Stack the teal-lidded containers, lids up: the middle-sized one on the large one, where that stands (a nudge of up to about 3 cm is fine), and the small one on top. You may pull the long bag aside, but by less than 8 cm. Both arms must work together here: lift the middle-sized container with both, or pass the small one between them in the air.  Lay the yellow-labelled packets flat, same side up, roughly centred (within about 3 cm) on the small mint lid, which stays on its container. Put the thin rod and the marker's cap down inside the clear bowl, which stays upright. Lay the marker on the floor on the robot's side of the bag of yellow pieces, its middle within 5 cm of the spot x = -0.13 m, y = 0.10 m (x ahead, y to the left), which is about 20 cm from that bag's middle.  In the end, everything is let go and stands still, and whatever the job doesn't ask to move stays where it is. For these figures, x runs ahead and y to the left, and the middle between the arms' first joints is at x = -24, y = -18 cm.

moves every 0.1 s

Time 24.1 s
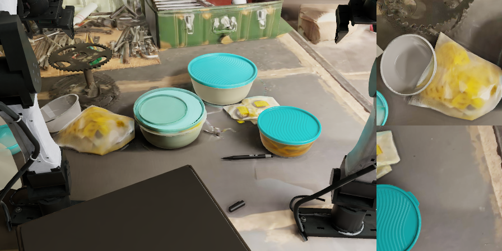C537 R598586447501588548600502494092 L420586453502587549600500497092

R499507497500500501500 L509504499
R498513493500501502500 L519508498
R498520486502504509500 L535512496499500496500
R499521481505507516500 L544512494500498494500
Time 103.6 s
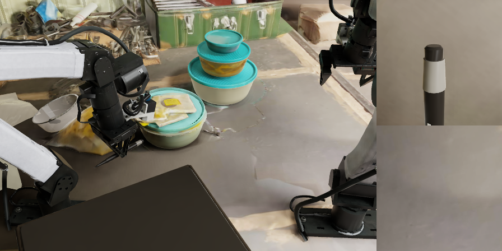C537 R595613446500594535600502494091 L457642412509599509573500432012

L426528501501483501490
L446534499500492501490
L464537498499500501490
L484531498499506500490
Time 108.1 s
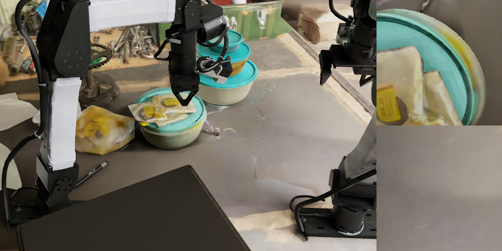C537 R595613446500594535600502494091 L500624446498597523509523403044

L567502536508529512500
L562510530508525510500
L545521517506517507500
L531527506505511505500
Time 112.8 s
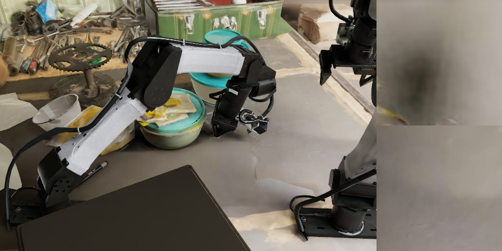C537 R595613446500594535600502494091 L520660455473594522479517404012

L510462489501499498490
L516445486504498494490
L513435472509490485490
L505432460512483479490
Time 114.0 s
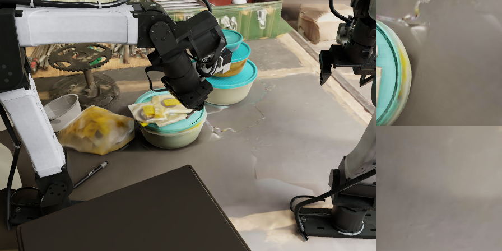C537 R595613446500594535600502494091 L503614420530585543566513426012

L448458472487458454490
L444461477485458455490
L439466485484458457490
L433471491484458460490
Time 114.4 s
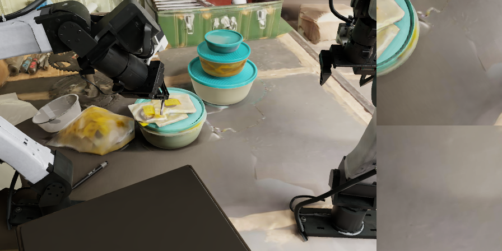C537 R595613446500594535600502494091 L484602411549573548586470458012

L430477501486457464490
L430481509489456468490
L433486518494455474490
L436490524498455478490
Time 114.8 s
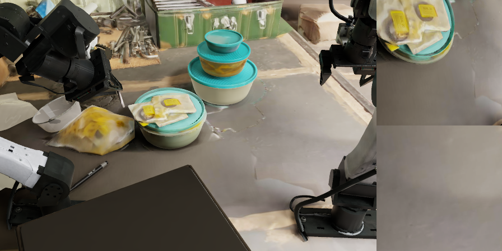C537 R595613446500594535600502494091 L461598412545565561583445498012

L438491530501454482490
L439491532502454484490
L439497534499456488490
L441504532496461492490
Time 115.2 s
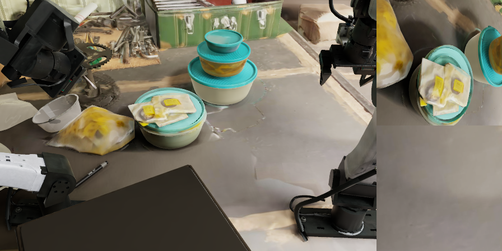C537 R595613446500594535600502494091 L440596424512559580558430542012

L448515527489472494490
L464522525483484492490
L478526532481489483490
L480527540481487477490
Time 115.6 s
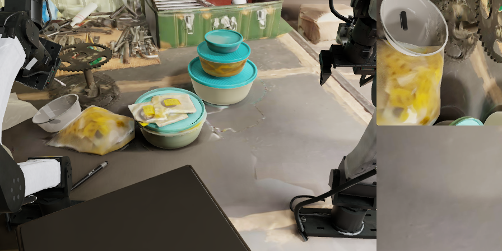C537 R595613446500594535600502494091 L421604434488574566527439574012

L477525541482480472490
L474519542484474470490
L474517544486467470490
L475520544485463471490
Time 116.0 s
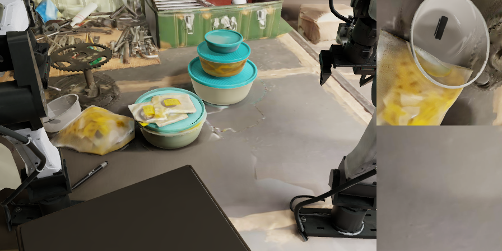C537 R595613446500594535600502494091 L410617448496592539488461591012

L477530544483461474490
L477536545483460476490
L483543538486467482490
L488544532490473487490
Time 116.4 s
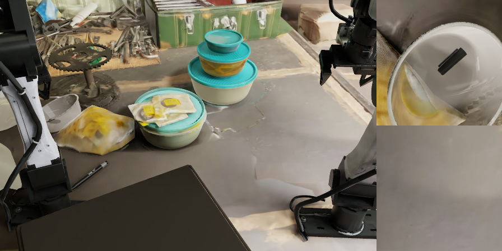C537 R595613446500594535600502494091 L404635461507598516450490586012

L494535525497482493490
L497527520501488496490
L502522513502493497490
L506526505499496497490
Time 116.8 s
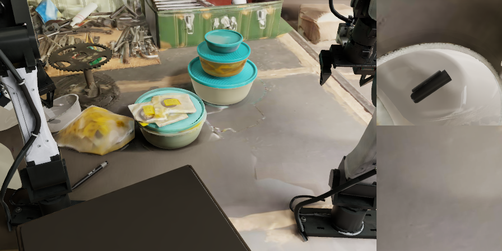C537 R595613446500594535600502494091 L401645468507598517440491579012

L507526502499498497490
L507522502499499497490
L507512501
L506505501
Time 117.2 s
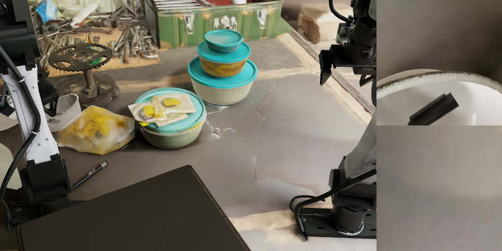C537 R595613446500594535600502494091 L402652468508598515439493579012

L506501501
L505500501
L505500501
L505500501
L505500501
L505500501
L505500501
L505500501
L503501500
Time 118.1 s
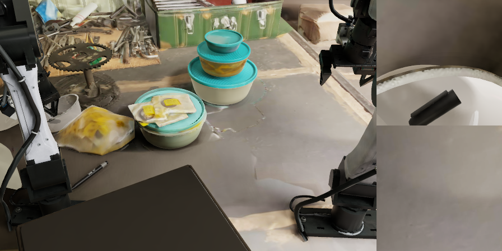C537 R595613446500594535600502494091 L403652468509598516439493579011

hold
hold
hold
hold
L500500500500500500514
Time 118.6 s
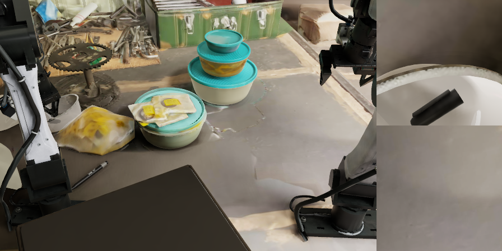C537 R595613446500594535600502494091 L403652468510598516439493579012

L500500500500500500514
L500500500500500500511
hold
hold
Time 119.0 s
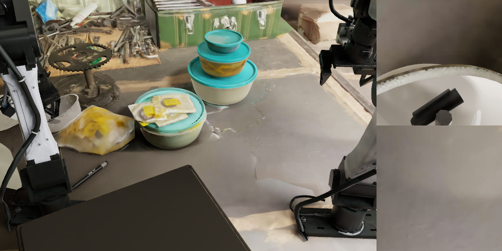C537 R595613446500594535600502494091 L403652468510598516439494579024

hold
L499489498
L498478496
L496456493501500500507
L491434497504500502507
L488420502509500504528
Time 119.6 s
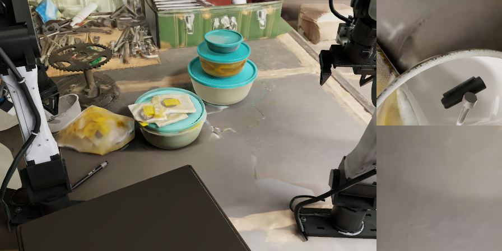C537 R595613446500594535600502494091 L404643463513599508438502579037

L485418502510500504525
L487435500508501504511
L489450500507501503500
L492467500506501503500
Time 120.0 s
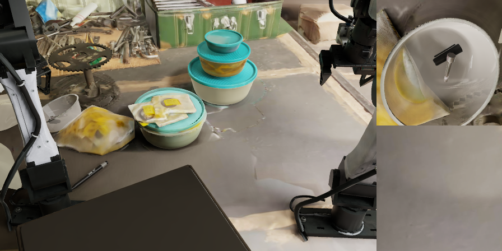C537 R595613446500594535600502494091 L402627463512599512438498578054

L493476501506501503500
L495481501505501503500
L495481500505501502500
L495481500505501502500
L495482501505501503500
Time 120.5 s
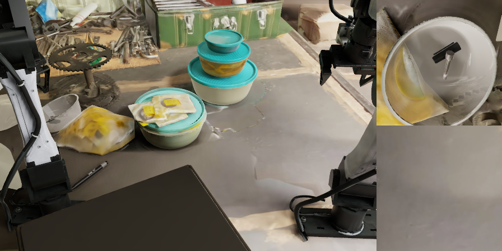C537 R595613446500594535600502494091 L402626463512599512438498579054

L494482501505501503500
L494482501505501503500
L494482501505501503500
L494482501505500503500
L494482501505500503500
L495485500504500502500
L496487499504500502500
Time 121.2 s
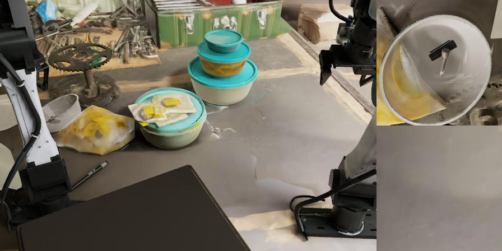C537 R595613446500594535600502494091 L401625463511598513438496579054

L496488499503500502500
L497488499503500502500
L497488499503500502500
L497488499503500502500
L497488499503501502500
L497488499503500502500
L497490500503500502500
L497492500
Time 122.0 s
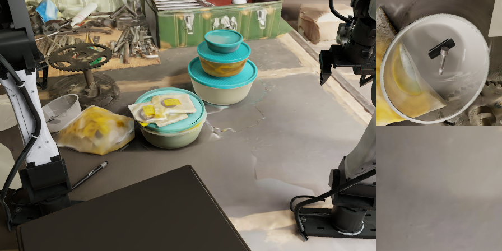C537 R595613446500594535600502494091 L401623463511598515438495579054

L497493500
L497493500
L497493500
L497493500
L497493500
L498494500
L499496500
L500498500
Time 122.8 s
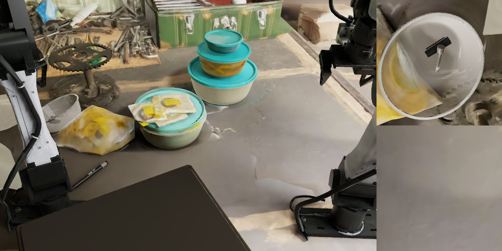C537 R595613446500594535600502494091 L401622463510598516438493578054

hold
hold
hold
hold
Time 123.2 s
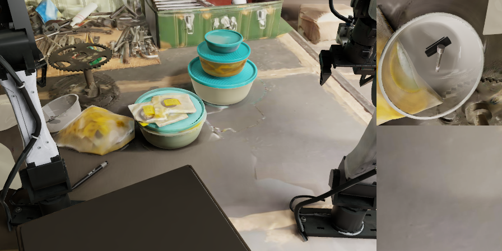C537 R595613446500594535600502494091 L401622463510598516438493578054

hold
hold
hold
hold
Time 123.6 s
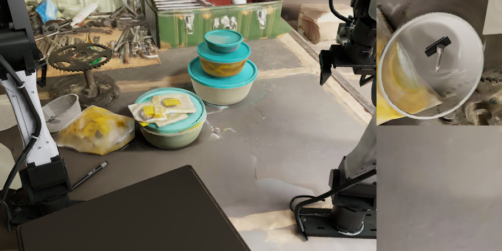C537 R595613446500594535600502494091 L401622463510598516438493578054

done
